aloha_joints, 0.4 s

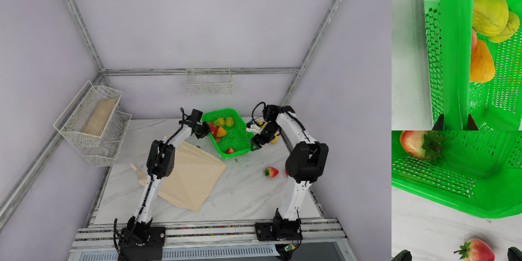R joints -1 115 109 -86 -10 -36, 377 -281 154, -3 18 -98, 56 -81 -17, 87. L joints -26 141 124 -32 22 -56, 533 -31 96, 37 -60 -71, 20 -69 69, 18. Camera -123 75 860, 66 -2 -75, -3 -100 0
[-0.461, 2.462, 2.162, -0.563, 0.383, -0.973, 0.19, -0.019, 2.012, 1.900, -1.493, -0.181, -0.623, 0.95]

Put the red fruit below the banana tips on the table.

[-0.461, 2.462, 2.162, -0.563, 0.383, -0.973, 0.15, 0.065, 2.176, 2.138, -1.523, -0.347, -0.400, 0.94]
